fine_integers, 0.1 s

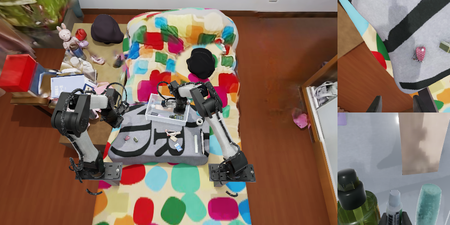R 393 -77 25, -3 1 -100, 98 -19 -4, 14. L 259 277 134, -1 1 -100, -58 -82 0, 33. Camera -188 -24 1132, 47 1 -88, 1 -100 -1
39284,-7732,2469,-24031,-19736,270,1441,25912,27703,13373,-29930,9470,177,3349

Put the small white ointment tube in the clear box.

40154,-6714,2454,-23810,-19896,-380,1372,25910,27701,13373,-29943,9454,202,3236
